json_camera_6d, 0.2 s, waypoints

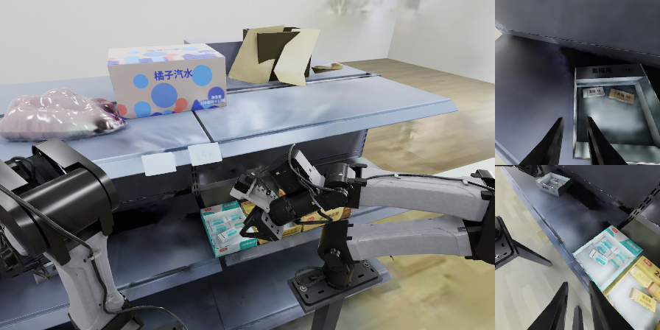R -2 145 655, -72 45 53, 28 -50 82, 31. L -508 212 650, -60 32 73, 70 -25 67, 33. Camera 583, 0 -85 -52
{"right": {"position": [-0.002, 0.145, 0.655], "rotation": [-0.632, -0.738, -0.236, 0.282, -0.503, 0.817], "gripper": 0.031}, "left": {"position": [-0.508, 0.212, 0.650], "rotation": [-0.401, -0.913, 0.078, 0.696, -0.248, 0.674], "gripper": 0.033}}

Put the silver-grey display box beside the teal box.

{"right": {"position": [-0.002, 0.145, 0.655], "rotation": [-0.632, -0.738, -0.236, 0.282, -0.503, 0.817], "gripper": 0.033}, "left": {"position": [-0.513, 0.216, 0.653], "rotation": [-0.400, -0.913, 0.078, 0.698, -0.248, 0.672], "gripper": 0.032}}
